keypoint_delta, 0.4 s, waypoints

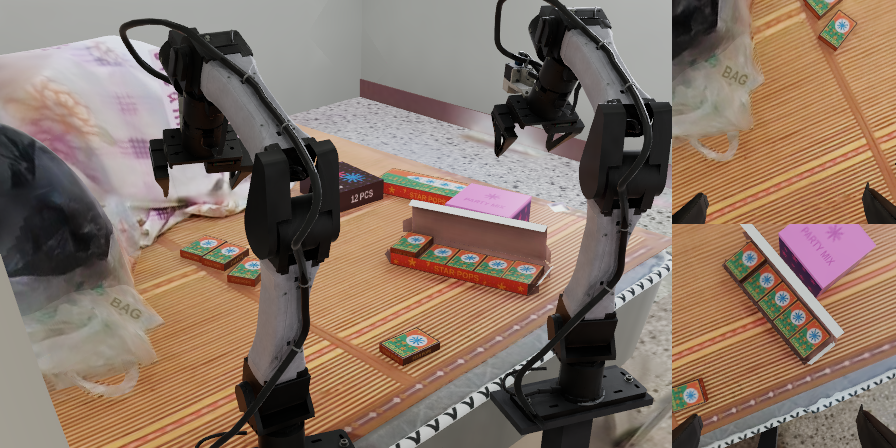R 310 485 1368, -16 89 44, 94 1 33, 92. L -198 480 1186, -16 88 45, 95 1 32, 92. Camera 783, 0 42 91, 100 0 0

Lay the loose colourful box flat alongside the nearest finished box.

L611560529525526426515505514
